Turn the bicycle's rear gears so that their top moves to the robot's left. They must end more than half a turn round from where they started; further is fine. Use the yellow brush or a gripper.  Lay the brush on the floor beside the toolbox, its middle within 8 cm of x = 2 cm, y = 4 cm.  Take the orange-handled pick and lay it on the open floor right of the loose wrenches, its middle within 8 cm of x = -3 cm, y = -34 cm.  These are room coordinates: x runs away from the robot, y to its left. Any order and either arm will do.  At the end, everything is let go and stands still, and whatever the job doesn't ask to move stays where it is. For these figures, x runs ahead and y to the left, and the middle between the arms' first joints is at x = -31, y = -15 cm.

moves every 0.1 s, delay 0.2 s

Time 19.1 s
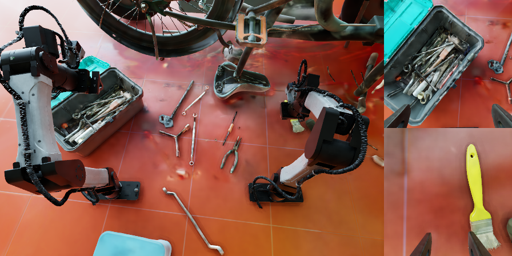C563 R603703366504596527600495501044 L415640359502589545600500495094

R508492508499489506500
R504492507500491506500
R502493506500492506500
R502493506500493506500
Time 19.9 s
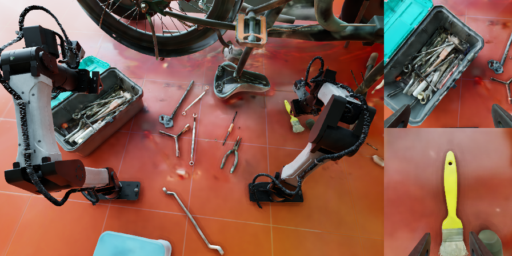C563 R613703369501597524599496513044 L415640359502589545600500495094

R498493506501496506500
R495493505501497506500
R493492504501498506500
R493492504502498506500
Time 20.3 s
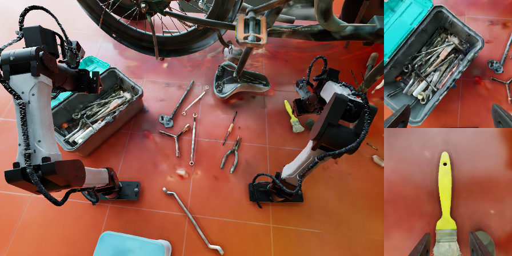C563 R615703369501597523599496515044 L415640359502589545600500495094

R493492505502498506500
R493492505502498506500
R494494505502499505500
R495497502501500504500
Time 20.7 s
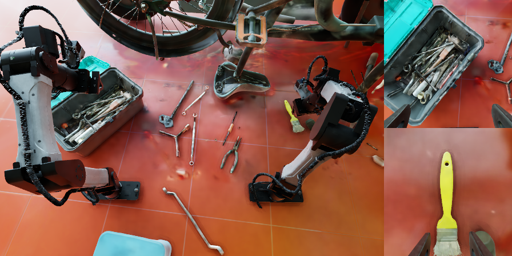C563 R614702370498597524599498516044 L415640359502589545600500495094

R497500499
hold
hold
hold
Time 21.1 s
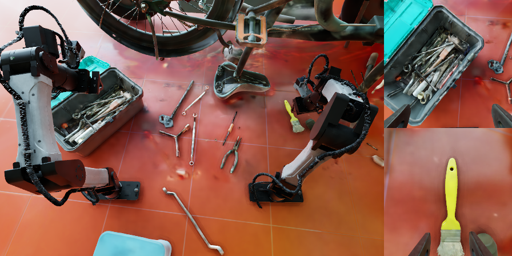C563 R613701370495597524599501517044 L415640359502589545600500495094

hold
R501509503500500499495
R502519506500501499495
R502525508500501499493
R502526509502501499495
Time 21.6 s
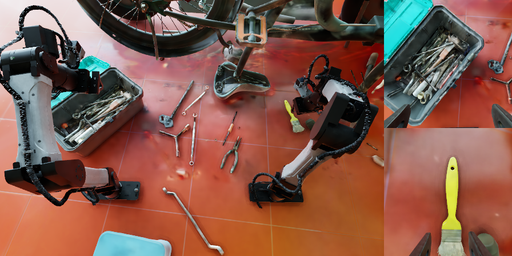C563 R613703370494597523599503517040 L415640359502589545600500495094

R501523509503501498500
R500522508503501498500
R499520508502501498500
R499519507502501498500
